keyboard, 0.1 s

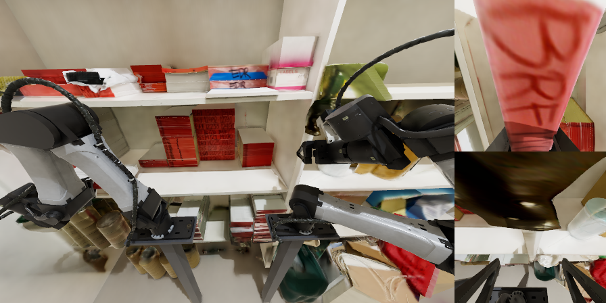R 279 219 356, -1 55 84, 100 -1 2, 93. L -552 355 384, -31 16 94, 14 -97 21, 35. Camera 443, -1 50 86, 100 2 0

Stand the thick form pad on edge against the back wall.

L> a2 r3 w6 k1 e1 j3 x35
